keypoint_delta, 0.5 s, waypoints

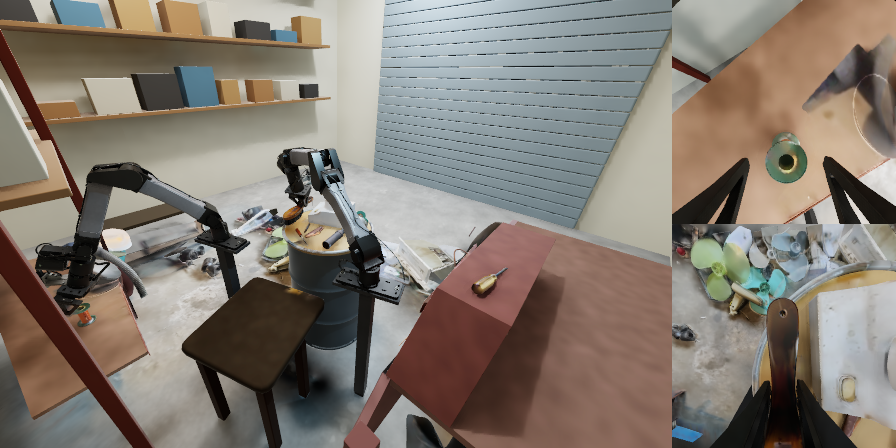R -150 522 1120, 15 94 31, 91 -1 -41, 30. L -878 681 676, -47 88 -11, -22 1 98, 81. Camera 592, 0 49 87, 100 0 0

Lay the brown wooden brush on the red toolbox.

R501489498525500488471501512 L502498501501500506503501497
